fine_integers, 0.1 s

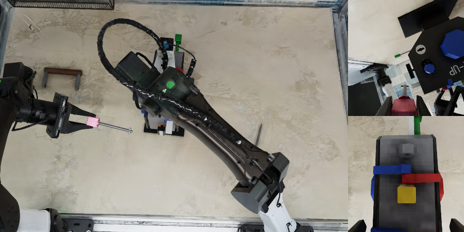R 352 14 235, 50 -5 -86, -8 -100 1, 93. L 272 206 189, 3 -81 -59, 90 -23 36, 24. Camera 33 -11 1002, 30 0 -95, 3 -100 1
35205,1446,23508,30043,-1131,8131,9278,27175,20580,18892,18993,12260,-5864,2360

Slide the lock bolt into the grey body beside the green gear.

35098,1390,23803,30082,-1104,8145,9420,29284,20818,16760,17745,13632,-7669,0
